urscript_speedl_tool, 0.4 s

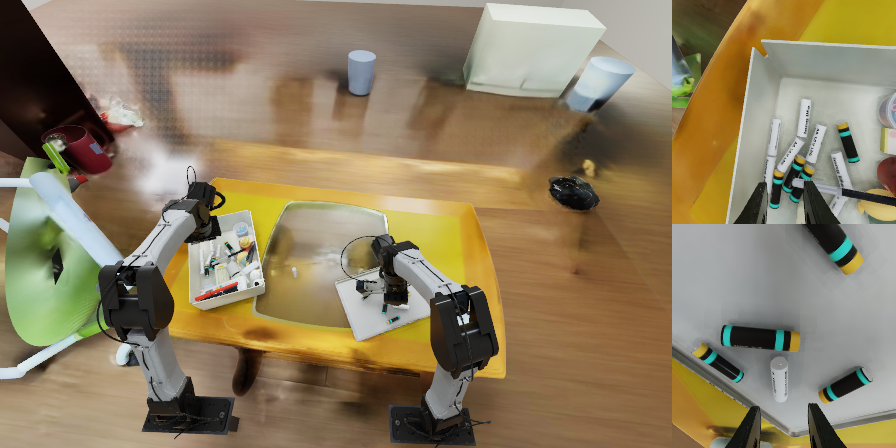R 206 831 362, 22 98 -2, 11 0 99, 32. L -412 754 533, -35 88 32, 87 19 45, 25. Camera 887, 2 79 62, 100 -2 0

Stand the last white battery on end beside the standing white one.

speedl(in_tool([-0.001, -0.001, 0.003, 0.00, 0.00, 0.00]), a=5) # right
rq_move(170) # right
speedl(in_tool([-0.001, -0.001, 0.001, -0.01, 0.00, 0.00]), a=5) # left
rq_move(189) # left
